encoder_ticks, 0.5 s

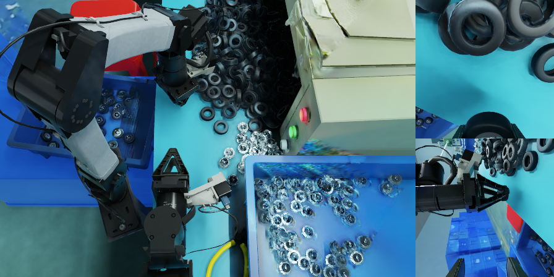R joints 72 106 36 59 2 91, 156 215 130, 35 92 -19, -7 -17 -98, 39. L joints 36 96 59 -55 1 20, 221 392 54, -1 -2 -100, 28 -96 2, 37. Camera 142 -8 744, 14 36 -92, 93 -37 0
2863,3252,2461,2717,2071,3079,39,2462,3137,2725,1420,2054,2275,37

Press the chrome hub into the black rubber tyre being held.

2859,3388,2566,2792,2068,3074,44,2464,3109,2779,1354,2055,2031,26
